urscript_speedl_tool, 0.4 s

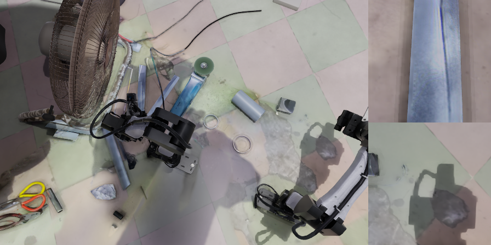R 522 937 272, 20 87 46, 91 0 -41, 92. L -188 1239 412, 10 73 68, 99 -14 0, 33. Camera 1258, 0 96 29, 100 0 0

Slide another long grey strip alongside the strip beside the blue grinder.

speedl(in_tool([0.000, 0.000, 0.000, 0.00, 0.00, 0.00]), a=5) # right
rq_move(0) # right
speedl(in_tool([-0.021, 0.017, -0.014, -0.45, 0.00, 0.46]), a=5) # left
rq_move(183) # left
